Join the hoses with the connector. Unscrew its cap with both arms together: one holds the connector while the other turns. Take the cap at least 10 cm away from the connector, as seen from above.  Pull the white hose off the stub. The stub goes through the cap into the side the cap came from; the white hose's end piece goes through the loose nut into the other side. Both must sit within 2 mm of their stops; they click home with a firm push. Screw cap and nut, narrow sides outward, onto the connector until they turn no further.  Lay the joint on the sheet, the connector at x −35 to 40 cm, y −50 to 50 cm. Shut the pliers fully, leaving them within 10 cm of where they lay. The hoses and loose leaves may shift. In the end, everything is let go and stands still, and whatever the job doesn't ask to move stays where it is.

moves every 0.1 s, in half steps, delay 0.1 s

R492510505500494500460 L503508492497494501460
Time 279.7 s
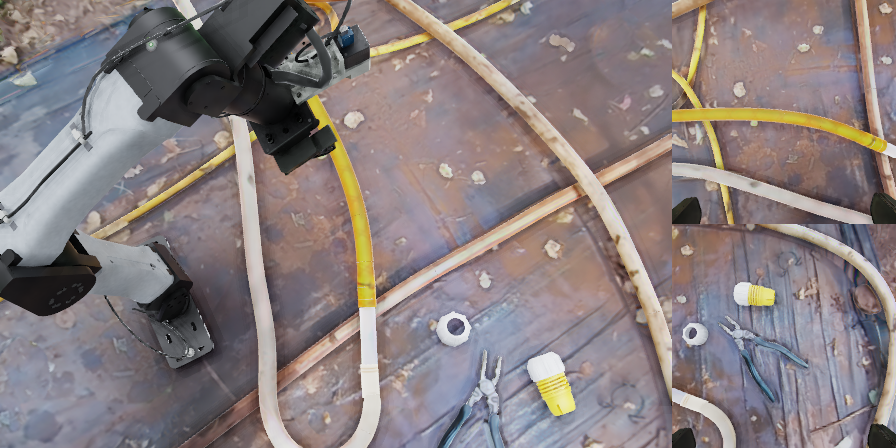C574 R548670227544586524547500412092 L493672332541589522544502410092

R487518508500486500460 L506516483493486503460
R476530515500476500482 L512528470490474505482
R464530522502466497500 L518532462490466505500
R453536529503458495500 L517538459487456506500
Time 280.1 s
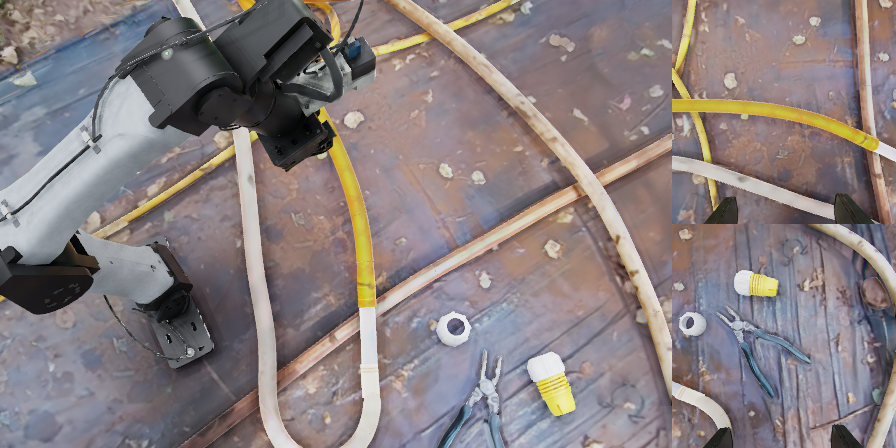C574 R547675227541588524550500413053 L494675330538590520547500412053

R450540537503452495500 L519540460487448506500
R448544540505448496500 L521540461486444507500
R449546541504448498500 L523544460486442507500
R449548541504446498500 L522550459485442509500
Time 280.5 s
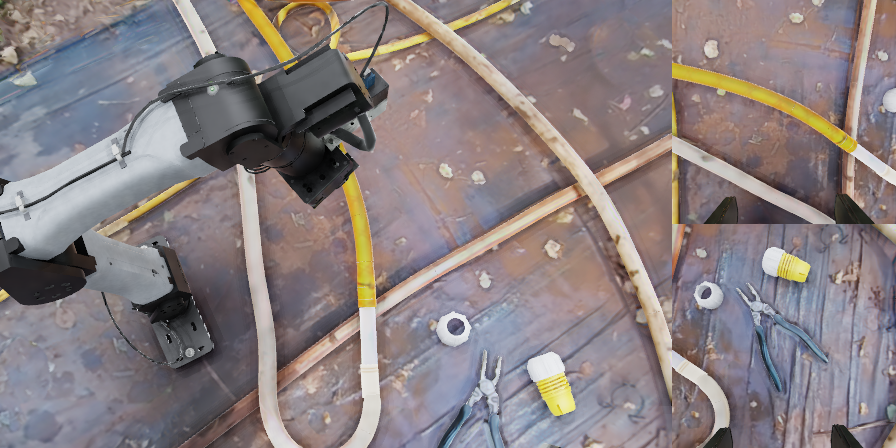C574 R539685230534589532568500427053 L498682320528594519565496424053

R448546543505446496500 L518550457485442509500
R447546542505446496500 L517548456485442509500
R448544540505446496500 L518548454483442511500
R448546540507446497500 L519550453485442512500
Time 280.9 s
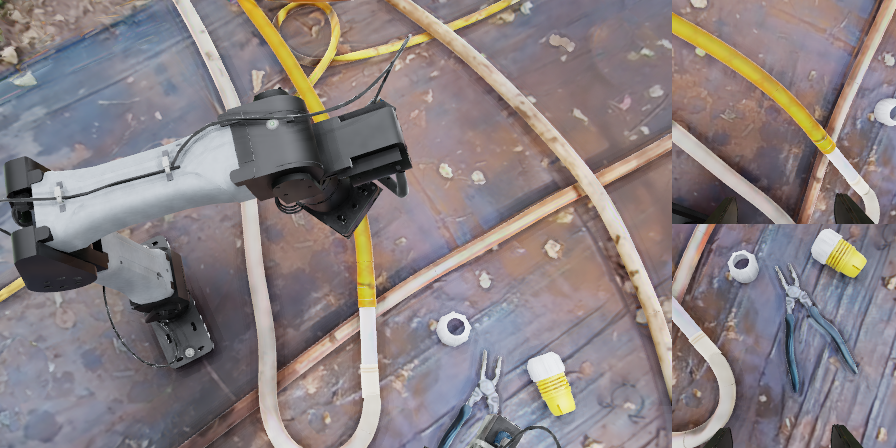C574 R531695235524589538584501446053 L502690311518597515582494443053

R449546538507446497500 L519550453485442512500
R448546540507448497500 L518550450483444511500
R448546540508448495500 L518550450485444509500
R447546537507448497500 L520552444482446510500
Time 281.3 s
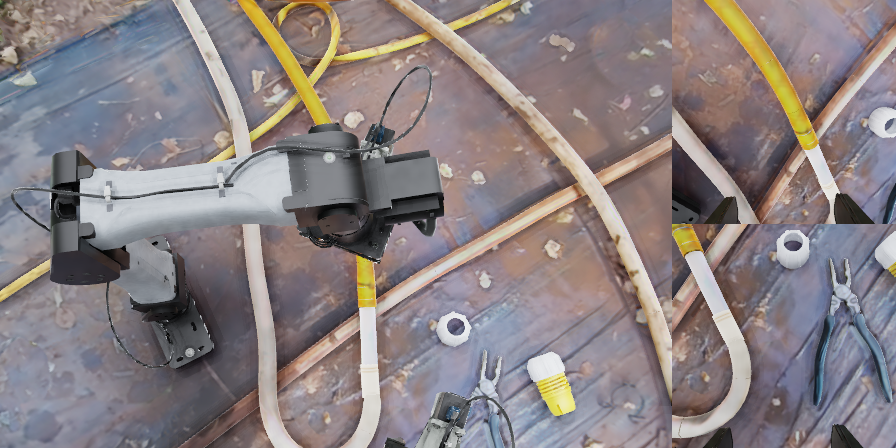C574 R524705240513590543595501468053 L506698304508599511594497467053

R447548537507448500500 L522552440482446510500
R453550539508454498500 L523556446481452507500
R461548539508462498500 L519558453484458506500
R468538531507472500500 L511548464487468506500
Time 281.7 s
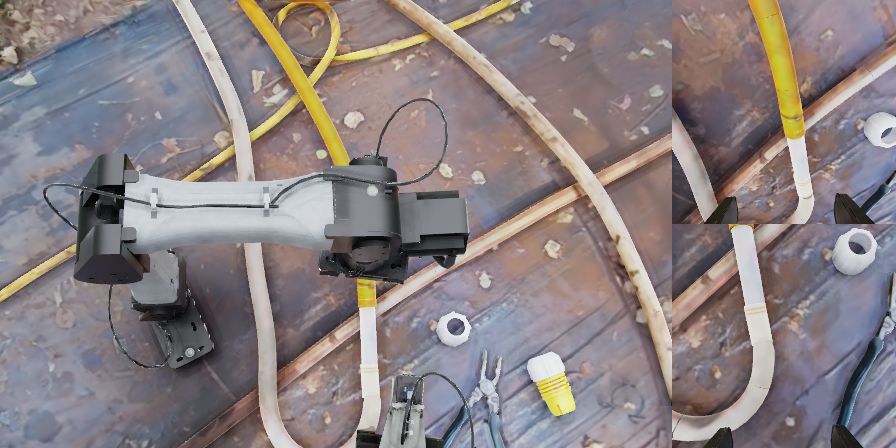C574 R517715245503589545600501492053 L509706296501600505600500490053

R477530528506482502500 L506544473492478505500
R483526527505488503500 L506542480493486503500
R485526523504490505500 L504540483496492502500
R487522520504494505500 L502534487496494502500
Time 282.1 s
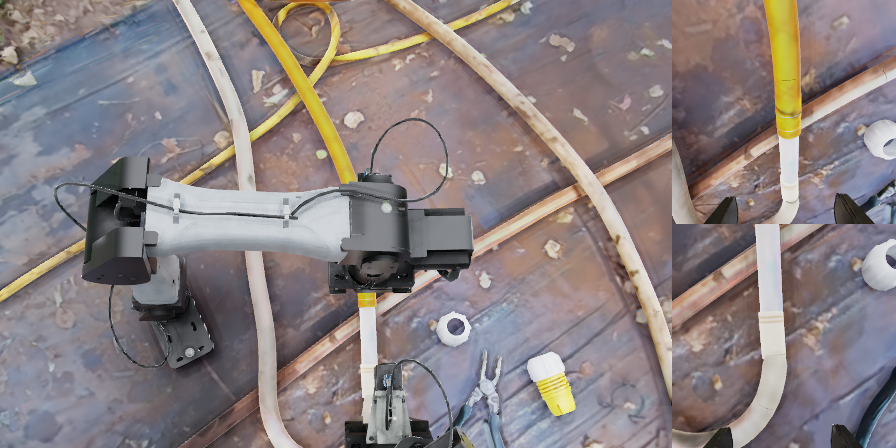C574 R514722248499589546600500502053 L510713293499600501600501502053

R488516518504496505500 L500528488
R487514516504498505500 L500526488
R490512515 L502524489498498503500
R490512515 L500524488
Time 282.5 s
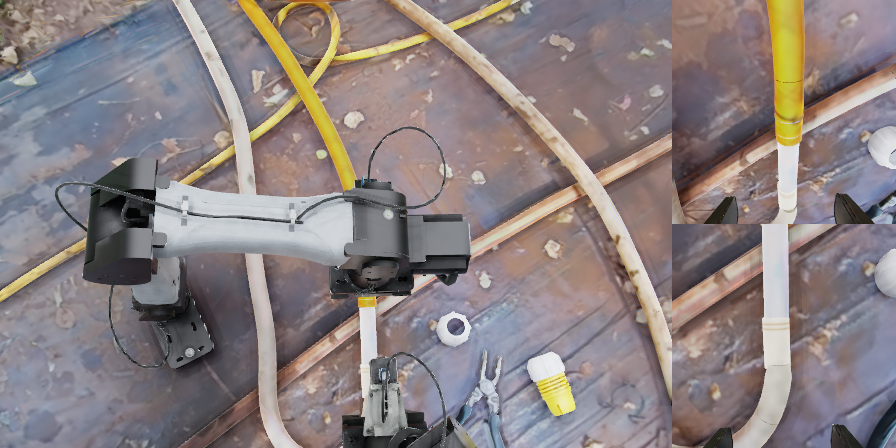C574 R514725250498589546600500504053 L510717293499600500600501505053

R491514513502498504500 L503524488
R491510511 L502520489
R491504506 L502514489
R494500506 L501510491
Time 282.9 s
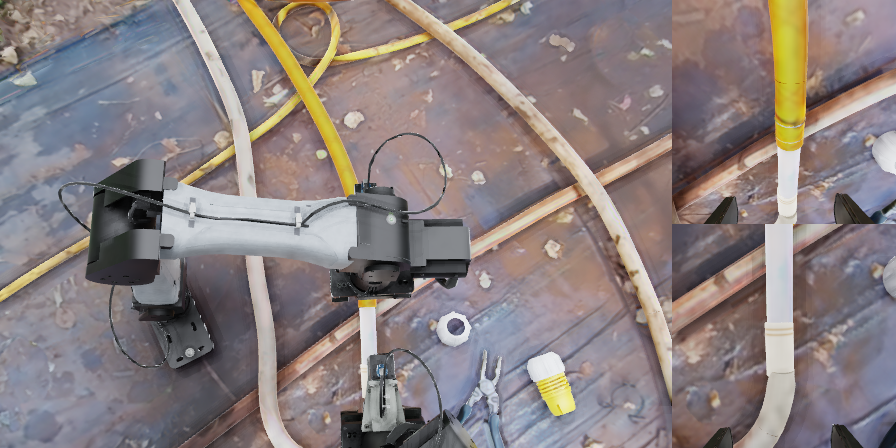C574 R513727251497589546600501505053 L510719292498600500600502505053

R494500506 L501508491
R494500506 L501508491
R494500506 L503508492
R497498505 L502506494
R498498503 L501504496
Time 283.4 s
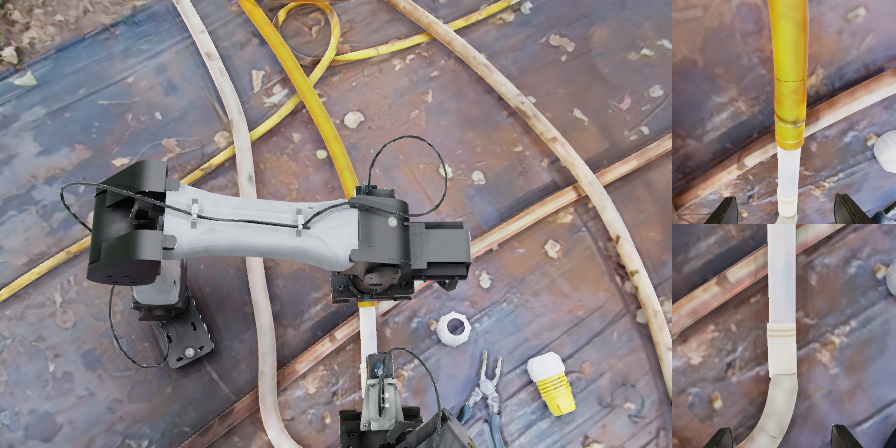C574 R513727252497589546600501505053 L510720292498600500600502505053

R498498503
R498498503
hold
hold
hold
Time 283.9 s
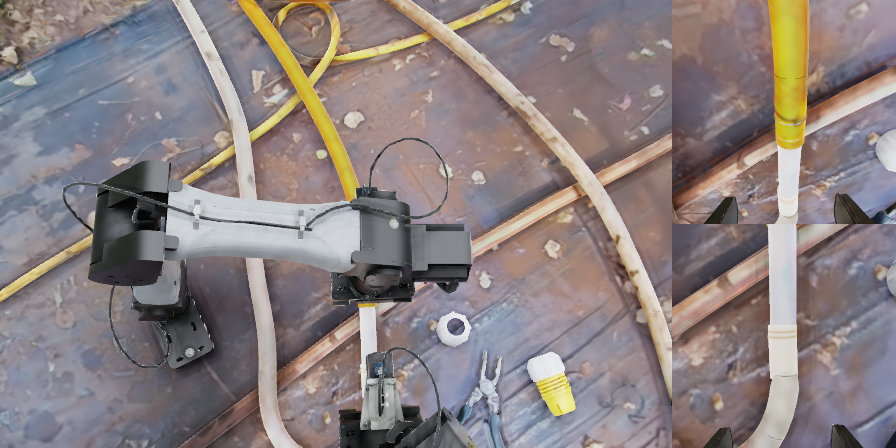C574 R512727252497588546600501505053 L510720291498600499600503505053

hold
hold
hold
R502514508 L502516501
R502528518 L503532502
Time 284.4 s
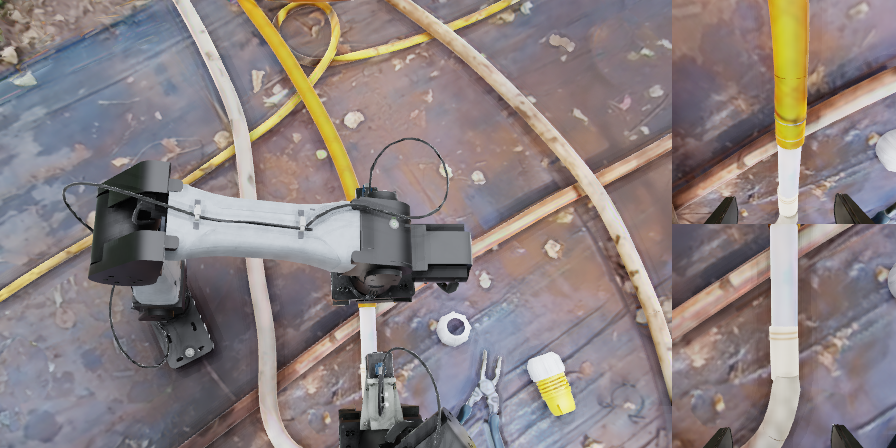C574 R513727252497588547600501505053 L511721291498600499600502505053

R498550525501500503500 L502552504
R495558526 L499560504499502502500
R493546515497504505500 L497544505
R493540510495504504500 L494536506
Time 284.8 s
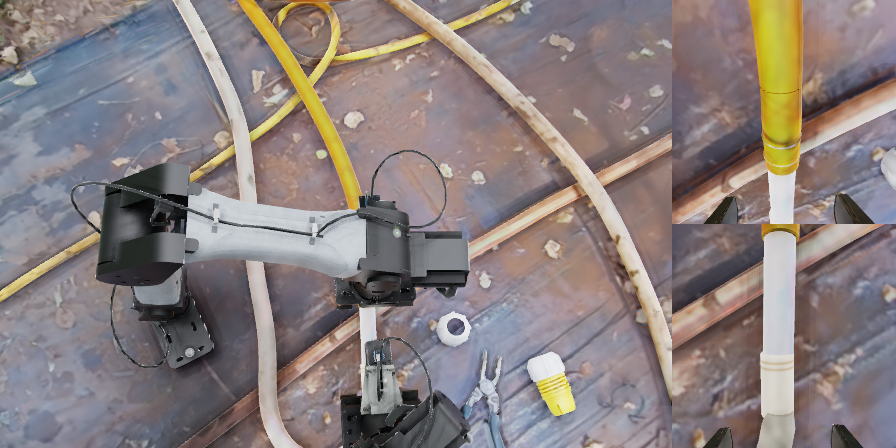C574 R513734258496587550600500507053 L512729291499600499600502505053

R500536512496506502500 L500532507
R501538510494504501500 L500534507
R501532503494506501500 L497526505
R502528501493504500500 L497520505
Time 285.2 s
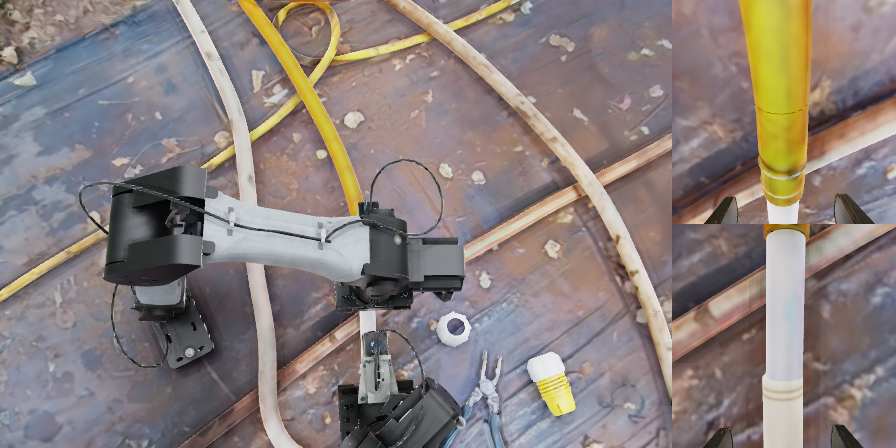C574 R512739261495586550600501507053 L512735291498600499600502505053

R503524499494504498500 L498518506
R504524501494504498500 L498518506
R506522499494504498500 L498518506
R504522498494504498500 L498516506
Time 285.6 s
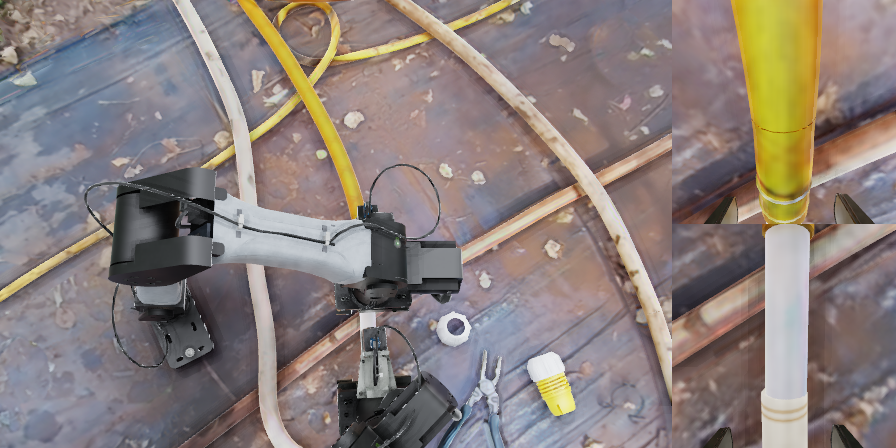C574 R512742263495586550600502507053 L512739291498600499600502505053

R504522498494504498500 L498516506
R504520498494504498500 L497512508
R506514494494504498500 L497506508
R505510492494504498500 L500502507
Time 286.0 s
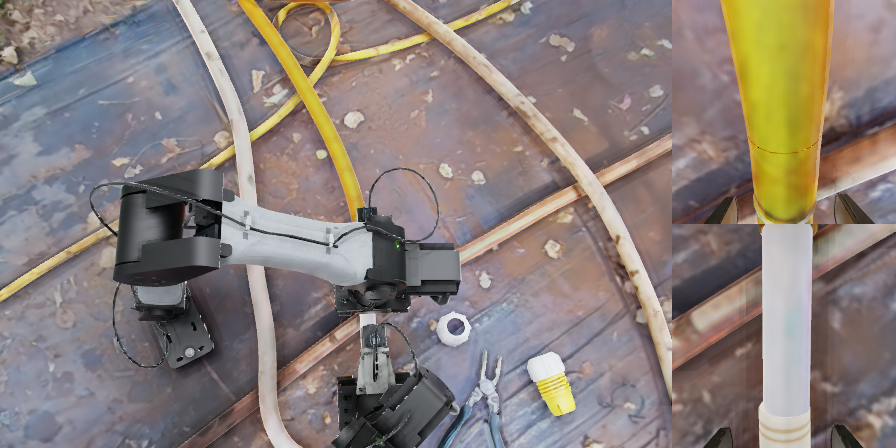C574 R512745264495586550600503506053 L511741291498600499600502505053

R505508492495504497500 L501500506
R505508492495502497500 L501500506
R505508492495502497500 L499500504
R506504494 L499500504
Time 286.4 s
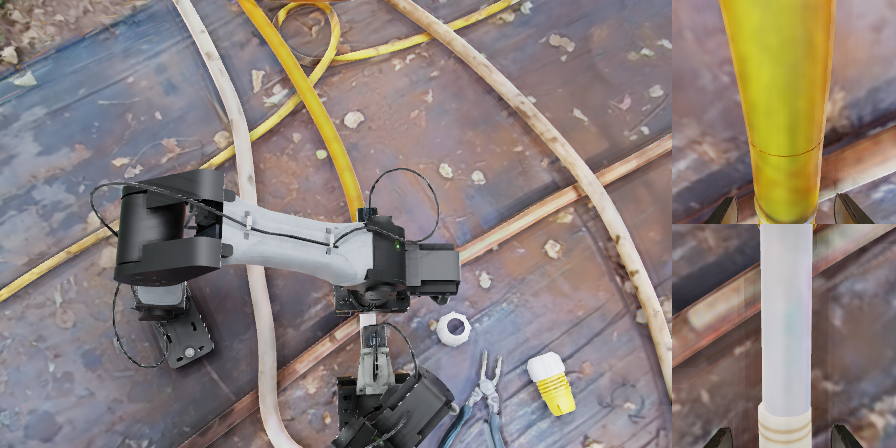C574 R512745264495587550600502506053 L511741291498600499600502504053

R503504495
R502502497
hold
hold
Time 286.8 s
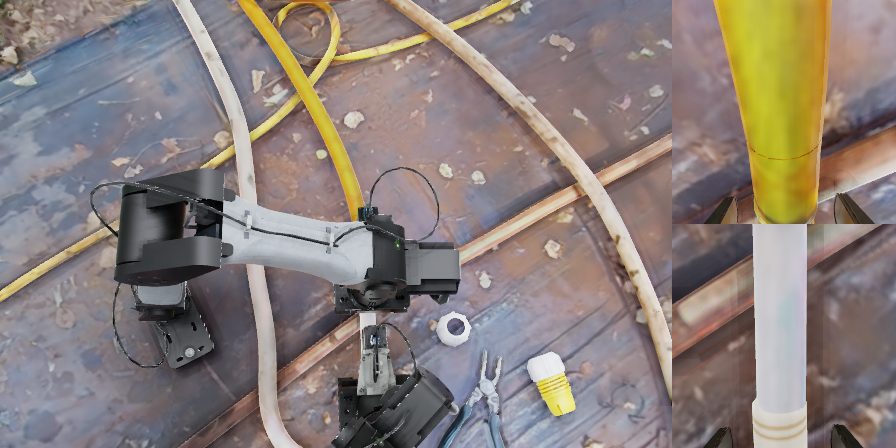C574 R512746263496587548600501505053 L511741291498600499600502503053

hold
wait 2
R500500500500500500460 L500498500500500500460
R500500500500500500460 L501498498500500500460
R500500500499500502469 L502498501500500500469
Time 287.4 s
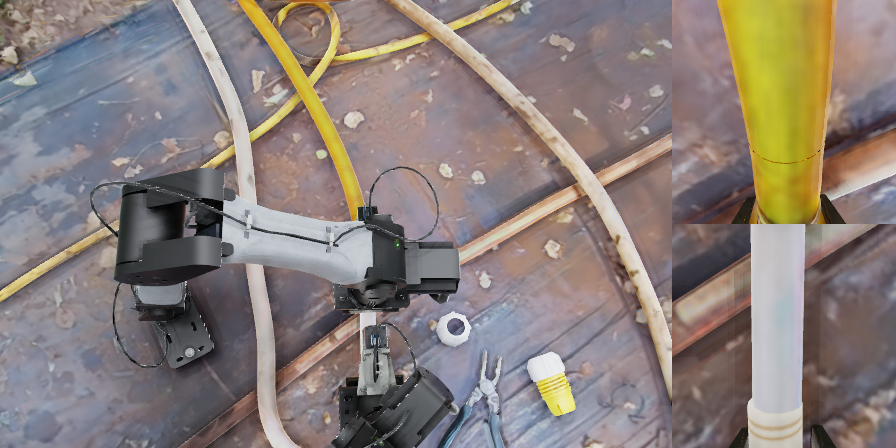C574 R512746263497587548600501505031 L511741291498600499600502503028

R498500499500500500471 L503498499500498500476
R500500500500500500471 L503498499500498500476
R500500500500500500471 L503498499500498500476
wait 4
R499486504500506500490 L511486505500506500490
R501474510500514500490 L518472509500512500490
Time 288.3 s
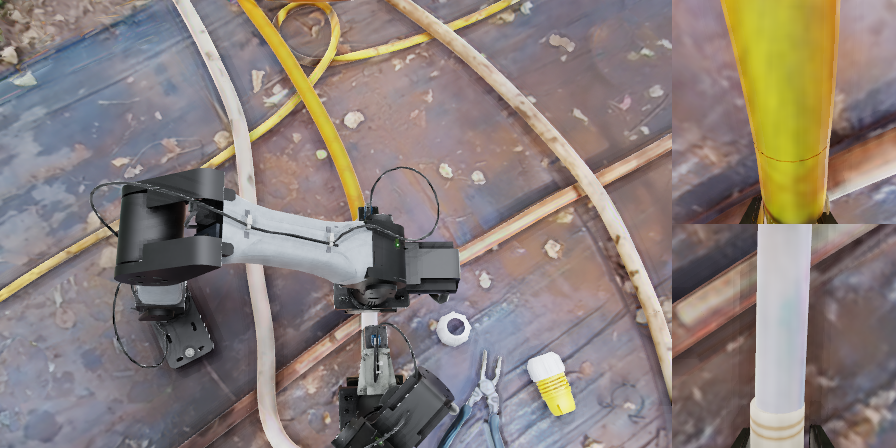C574 R512746263497587548600501505030 L511741291497600499600503502025

R504460512498522499490 L529454521502520497490
R510450514497530498490 L539440532507526493490
R513452509493532496490 L543438544513530492490
R517462499491536496473 L543438552518532490490
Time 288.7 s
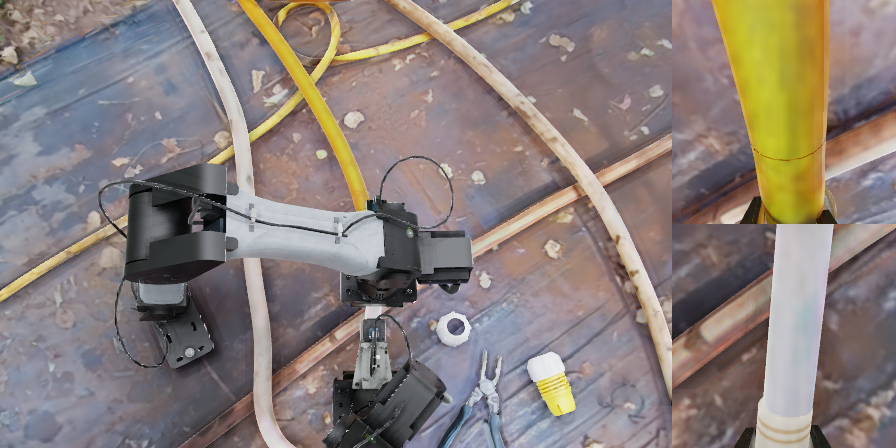C574 R510741265498588548600503499027 L513737293494600496600506499025

R518488480485534497474 L536450562526528489490
R517508466482532498475 L536458573533522486490
R513522451477528499475 L533460586540518486490
R510532440471528500490 L533456600548516486490
